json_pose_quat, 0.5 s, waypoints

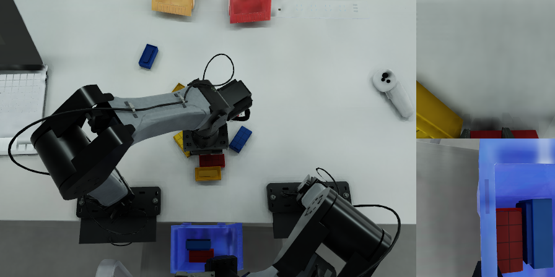R -160 17 257, 25 38 -89, 97 -4 25, 7. L 121 18 330, -12 1 -99, 3 -100 -1, 28. Camera -82 17 1105, 29 -1 -96, -3 -100 0
{"right": {"position": [-0.160, 0.017, 0.257], "rotation": [0.045, -0.684, -0.691, -0.228], "gripper": 0.007}, "left": {"position": [0.121, 0.018, 0.330], "rotation": [0.004, -0.998, -0.014, 0.060], "gripper": 0.028}}

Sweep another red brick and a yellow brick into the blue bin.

{"right": {"rotation": [0.045, -0.685, -0.690, -0.227], "gripper": 0.000}, "left": {"position": [0.009, 0.002, 0.331], "rotation": [-0.017, -0.985, -0.152, 0.086], "gripper": 0.029}}
